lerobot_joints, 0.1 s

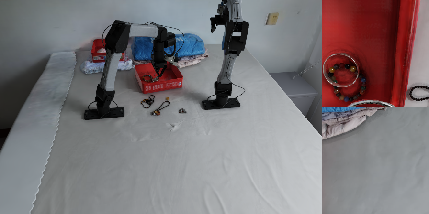R joints -13 78 99 -84 -7 -11, 277 -353 301, 47 2 -88, -1 -100 -2, 92. L joints -57 111 95 -75 1 23, 196 4 105, -2 1 -100, -98 -17 2, 48. Camera -1049 153 856, 78 -10 -62, -13 -99 0
{"right_j1.pos": -13.1, "right_j2.pos": 77.6, "right_j3.pos": 98.7, "right_j4.pos": -84.1, "right_j5.pos": -7.1, "right_j6.pos": -10.6, "right_grip.pos": 100, "left_j1.pos": -57.1, "left_j2.pos": 111.4, "left_j3.pos": 95.0, "left_j4.pos": -74.7, "left_j5.pos": 0.5, "left_j6.pos": 22.8, "left_grip.pos": 52}

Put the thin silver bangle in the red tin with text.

{"right_j1.pos": -13.1, "right_j2.pos": 77.6, "right_j3.pos": 98.7, "right_j4.pos": -84.1, "right_j5.pos": -7.1, "right_j6.pos": -10.6, "right_grip.pos": 100, "left_j1.pos": -51.2, "left_j2.pos": 110.2, "left_j3.pos": 93.0, "left_j4.pos": -72.5, "left_j5.pos": -0.2, "left_j6.pos": 35.2, "left_grip.pos": 47}
